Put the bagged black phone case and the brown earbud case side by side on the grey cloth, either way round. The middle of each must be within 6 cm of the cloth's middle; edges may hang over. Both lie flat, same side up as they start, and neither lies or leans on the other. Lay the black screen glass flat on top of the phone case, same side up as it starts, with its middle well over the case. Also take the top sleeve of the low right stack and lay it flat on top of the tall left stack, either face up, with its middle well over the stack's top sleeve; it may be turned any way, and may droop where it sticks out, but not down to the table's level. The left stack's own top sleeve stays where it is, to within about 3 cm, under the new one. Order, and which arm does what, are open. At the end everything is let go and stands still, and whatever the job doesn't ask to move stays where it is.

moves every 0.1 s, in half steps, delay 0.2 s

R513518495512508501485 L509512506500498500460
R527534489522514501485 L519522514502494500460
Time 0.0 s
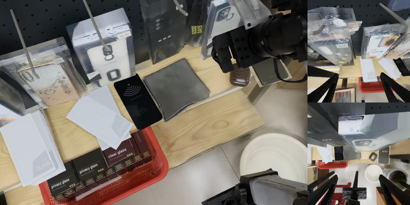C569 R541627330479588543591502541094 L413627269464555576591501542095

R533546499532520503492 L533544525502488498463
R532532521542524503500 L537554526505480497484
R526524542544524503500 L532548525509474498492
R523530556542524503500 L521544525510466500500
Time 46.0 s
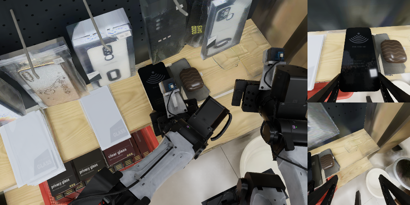C569 R566669330505569572600500493094 L512693322474570566593501536080

L513512499
L506502499
hold
hold
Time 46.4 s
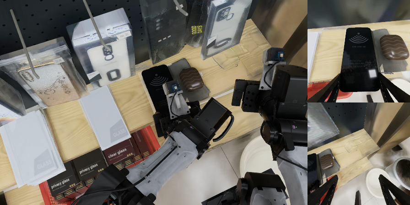C569 R566669330505569572600500493094 L514695322475571565594502534080

hold
L498502500500500500514
L498500500500500500510
L498500500500500500507
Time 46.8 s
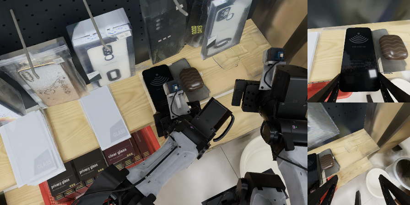C569 R566669330505569572600500493094 L514695322475571565594501534083

hold
hold
hold
L500494498
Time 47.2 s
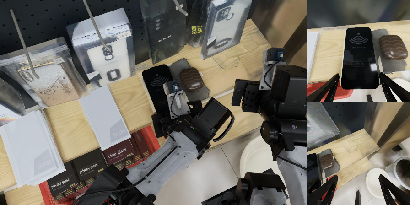C569 R566669330505569572600500493094 L514695322475572565594501534090

L501488496500500498500
L500468490503502496500
L501450484505502495500
L494426462505502495500
L487404444505500495500
L478392428503498496500
L470392418500496500500
L466418428500494502500
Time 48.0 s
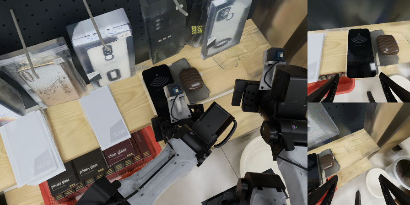C569 R566669330505569572600500493094 L514685315478571566595500531090

L464442439497492505500
L465470462499492506500
L470484477499492506500
L474484488502492502500
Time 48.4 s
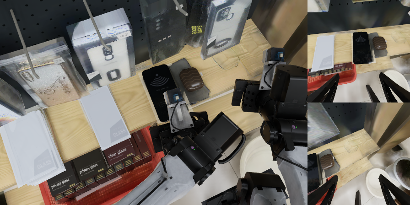C569 R566669330505569572600500493094 L514676306479572566595500530090

L479480492504492501500
L483478494506494499500
L482478496506494499500
L486480497506496499500
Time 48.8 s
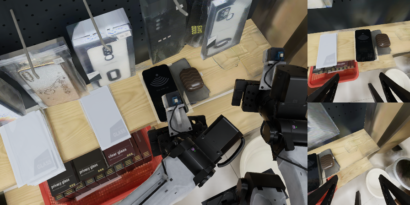C569 R566669330505569572600500493094 L512676305477573564595502531090

L492484500
L494494501
hold
L498504500
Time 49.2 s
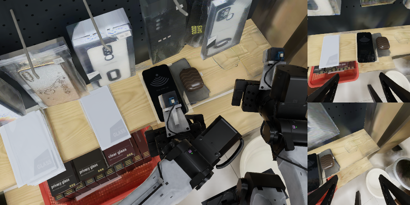C569 R566669330505569572600500493094 L511673304476571566594501533090

hold
hold
hold
hold
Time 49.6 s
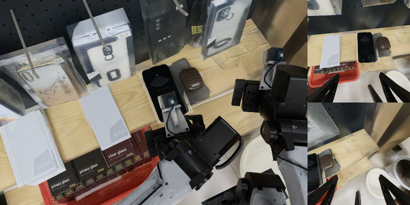C569 R566669330505569572600500493094 L510674304476571566594501533090

hold
hold
hold
hold
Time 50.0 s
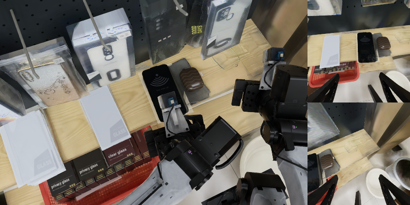C569 R566669330505569572600500493094 L510674304476571566594501533090

hold
hold
hold
hold
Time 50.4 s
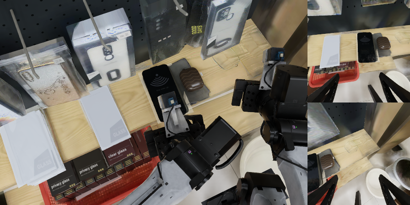C569 R566669330505569572600500493094 L510674304476571566594501533090

hold
hold
hold
hold
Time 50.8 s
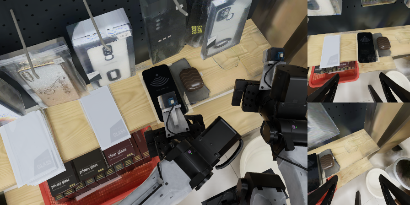C569 R566669330505569572600500493094 L510674304476571566594501533090

done
